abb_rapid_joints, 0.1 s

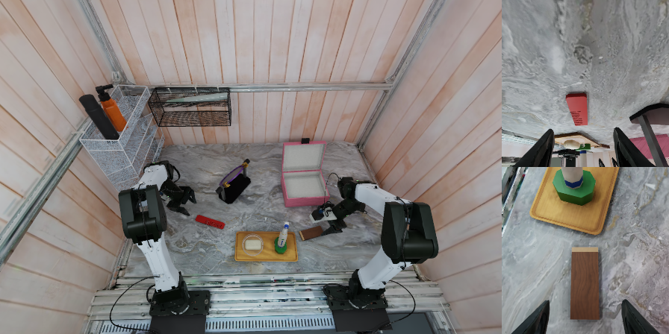R joints -2 96 57 -60 -33 -109, 244 -221 68, -13 55 -82, 97 24 1, 68. L joints 11 116 87 -72 21 -55, 341 311 66, -11 -39 -91, 93 -35 4, 57. Camera -115 59 895, 63 -1 -78, -3 -100 -1
T_ROB_R: MoveAbsJ [-2.2,96.4,57.0,-60.3,-33.2,-109.3], vmax, fine, tool0;
T_ROB_R: g_MoveTo 68.1;
T_ROB_L: MoveAbsJ [11.5,116.5,87.0,-71.6,21.5,-55.1], vmax, fine, tool0;
T_ROB_L: g_MoveTo 56.6;

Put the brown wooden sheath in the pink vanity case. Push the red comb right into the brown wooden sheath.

T_ROB_R: MoveAbsJ [-2.2,96.4,56.9,-60.2,-33.3,-109.1], vmax, fine, tool0;
T_ROB_R: g_MoveTo 68.8;
T_ROB_L: MoveAbsJ [11.5,116.8,86.5,-72.8,21.5,-55.1], vmax, fine, tool0;
